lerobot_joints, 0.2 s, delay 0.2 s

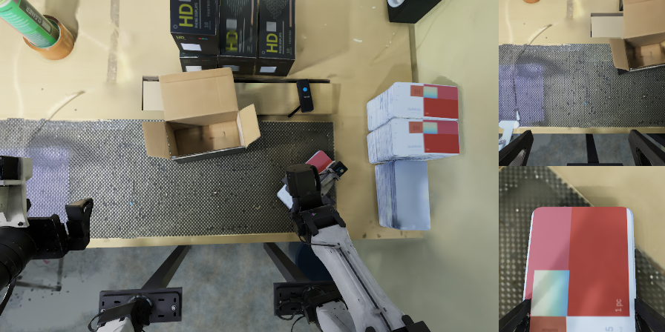R joints 13 93 45 -24 26 56, 319 -230 29, 36 -36 -86, -72 -69 -2, 89. L joints 14 77 97 -83 7 12, 281 279 306, 47 0 -89, 0 -100 0, 95. Camera 302 10 769, 9 -9 -99, -1 -100 9
{"right_j1.pos": 13.2, "right_j2.pos": 93.4, "right_j3.pos": 45.0, "right_j4.pos": -24.3, "right_j5.pos": 25.7, "right_j6.pos": 55.7, "right_grip.pos": 95, "left_j1.pos": 13.9, "left_j2.pos": 77.4, "left_j3.pos": 97.2, "left_j4.pos": -82.6, "left_j5.pos": 6.5, "left_j6.pos": 12.1, "left_grip.pos": 100}

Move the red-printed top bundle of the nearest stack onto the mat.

{"right_j1.pos": 13.2, "right_j2.pos": 87.1, "right_j3.pos": 43.5, "right_j4.pos": -24.5, "right_j5.pos": 25.5, "right_j6.pos": 55.6, "right_grip.pos": 100, "left_j1.pos": 13.9, "left_j2.pos": 77.4, "left_j3.pos": 97.2, "left_j4.pos": -82.6, "left_j5.pos": 6.5, "left_j6.pos": 12.1, "left_grip.pos": 100}
